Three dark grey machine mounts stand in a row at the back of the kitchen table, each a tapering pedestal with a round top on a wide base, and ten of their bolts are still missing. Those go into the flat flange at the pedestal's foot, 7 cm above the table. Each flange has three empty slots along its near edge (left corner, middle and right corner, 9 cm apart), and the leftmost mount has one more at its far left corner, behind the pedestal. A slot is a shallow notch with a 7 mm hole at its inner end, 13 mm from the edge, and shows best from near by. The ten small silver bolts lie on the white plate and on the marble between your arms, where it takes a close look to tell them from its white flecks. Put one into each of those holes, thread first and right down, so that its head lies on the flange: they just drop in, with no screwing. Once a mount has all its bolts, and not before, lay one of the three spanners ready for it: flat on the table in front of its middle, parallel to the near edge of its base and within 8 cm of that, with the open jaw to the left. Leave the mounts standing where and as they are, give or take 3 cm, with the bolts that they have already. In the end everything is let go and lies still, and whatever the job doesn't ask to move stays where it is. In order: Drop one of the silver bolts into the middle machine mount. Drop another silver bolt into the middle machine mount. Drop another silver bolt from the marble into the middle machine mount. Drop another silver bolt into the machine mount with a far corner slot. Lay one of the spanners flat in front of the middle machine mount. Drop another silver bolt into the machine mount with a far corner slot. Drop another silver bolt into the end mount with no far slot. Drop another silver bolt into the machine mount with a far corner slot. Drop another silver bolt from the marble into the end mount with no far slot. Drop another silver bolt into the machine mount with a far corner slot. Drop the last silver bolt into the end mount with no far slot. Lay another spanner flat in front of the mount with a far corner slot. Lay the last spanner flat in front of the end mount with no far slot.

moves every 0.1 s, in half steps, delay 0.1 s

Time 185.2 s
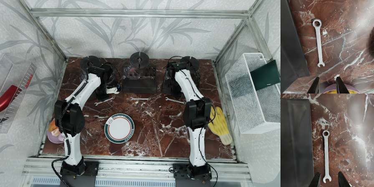C565 R554718342522596483471490405027 L435715338483598491537498407025

hold
hold
hold
hold
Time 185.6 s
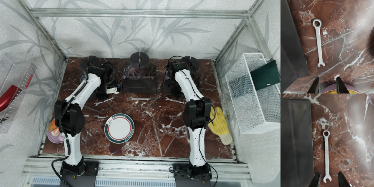C565 R554718343522596483471490405027 L435715338483598491537498407025

hold
hold
hold
hold
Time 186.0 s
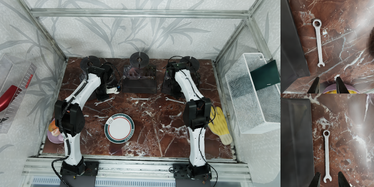C565 R554718343522596483471490405027 L435715338483598491537498407025

done
